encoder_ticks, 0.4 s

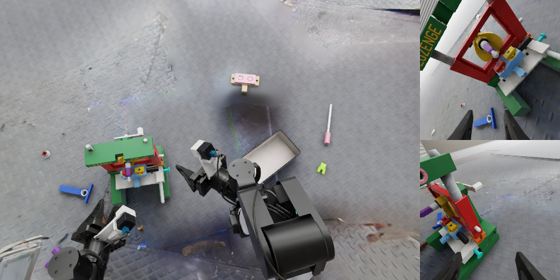R joints -2 117 26 71 -38 -1, 395 -72 149, 76 59 -27, 56 -80 -19, 63. L joints 7 93 8 60 21 58, 332 149 158, 89 -24 -39, -46 -55 -70, 38. Camera 165 -64 875, 34 -10 -93, -29 -96 0
2028,3378,2346,2853,1618,2032,63,2130,3103,2141,2730,2285,2713,38

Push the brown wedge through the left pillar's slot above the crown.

2028,3378,2346,2853,1618,2032,63,2145,3081,2177,2510,2186,2562,39
